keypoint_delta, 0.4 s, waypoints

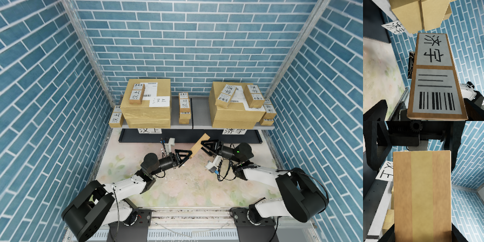R 112 628 375, -95 -13 27, 4 -95 -31, 55. L 45 652 330, 93 -5 36, 5 -96 -26, 87. Camera 881, 1 77 64, 100 -2 0

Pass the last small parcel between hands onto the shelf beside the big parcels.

R500500500502462488499539513 L517490508496489497499495509
